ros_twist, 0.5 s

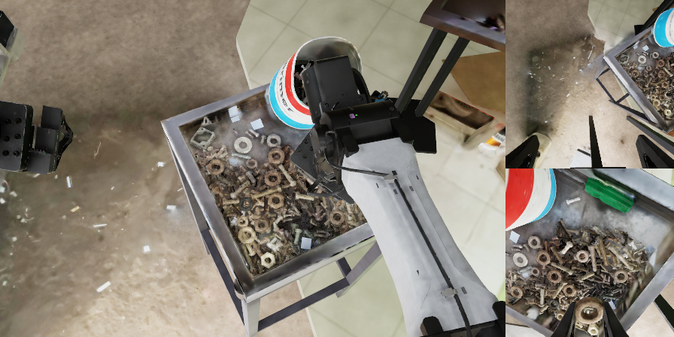R 375 -83 122, 24 2 -97, -43 -89 -13, 27. L 280 273 302, 48 -1 -88, 1 -100 2, 95. Camera 71 -32 802, 39 8 -92, 20 -98 0

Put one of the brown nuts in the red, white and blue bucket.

right_twist: {linear: {x: 0.175, y: 0.028, z: 0.121}, angular: {x: -0.05, y: -0.34, z: 0.52}}
right_gripper: {position: 0.000}
left_twist: {linear: {x: 0.000, y: 0.000, z: 0.000}, angular: {x: 0.00, y: 0.00, z: 0.00}}
left_gripper: {position: 0.095}
